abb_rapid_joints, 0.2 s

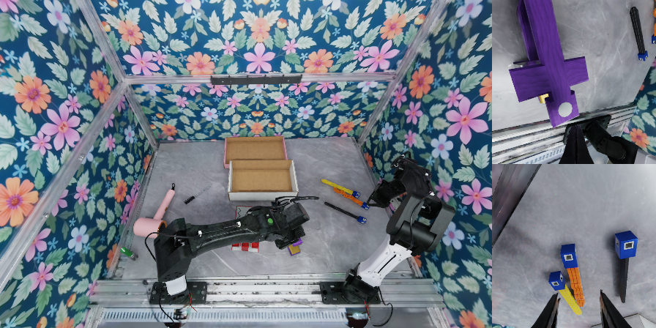R joints -33 107 84 -62 -12 104, 329 -472 81, 14 15 -98, -71 70 0, 41. L joints -69 101 81 -37 2 -86, 158 -115 136, 15 -50 -85, 24 -82 53, 0. Camera -107 50 910, 61 1 -79, 0 -100 -2
T_ROB_R: MoveAbsJ [-32.7,107.3,84.4,-62.5,-12.3,103.5], vmax, fine, tool0;
T_ROB_R: g_MoveTo 41.2;
T_ROB_L: MoveAbsJ [-68.9,101.1,80.7,-37.0,1.9,-85.8], vmax, fine, tool0;
T_ROB_L: g_MoveTo 0.0;

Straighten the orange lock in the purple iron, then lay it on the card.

T_ROB_R: MoveAbsJ [-33.4,108.5,84.1,-60.2,-12.4,105.3], vmax, fine, tool0;
T_ROB_R: g_MoveTo 41.1;
T_ROB_L: MoveAbsJ [-68.9,101.1,80.7,-36.9,1.9,-85.8], vmax, fine, tool0;
